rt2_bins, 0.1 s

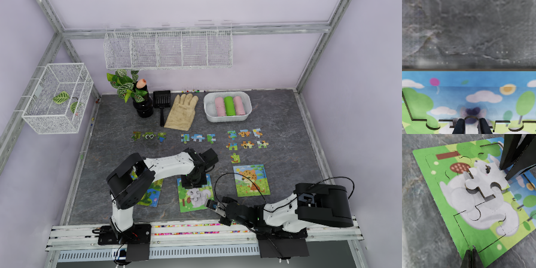R 98 -45 19, 43 67 -60, 90 -36 24, 0. L 188 35 21, -1 2 -100, 11 -99 -2, 12. Camera -144 12 970, 53 -1 -85, -3 -100 0

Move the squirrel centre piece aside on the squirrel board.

0 128 128 128 128 128 128 255 128 128 128 128 128 128 255
